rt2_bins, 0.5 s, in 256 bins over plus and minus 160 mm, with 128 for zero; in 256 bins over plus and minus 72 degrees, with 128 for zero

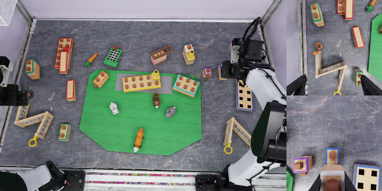R 445 -350 71, 52 0 -86, 0 -100 0, 31. L 266 416 196, 40 -1 -91, 1 -100 1, 92. Camera -1 -28 863, 38 3 -93, 3 -100 -2

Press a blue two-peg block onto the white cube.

0 128 128 128 128 128 128 255 128 128 128 128 128 128 0
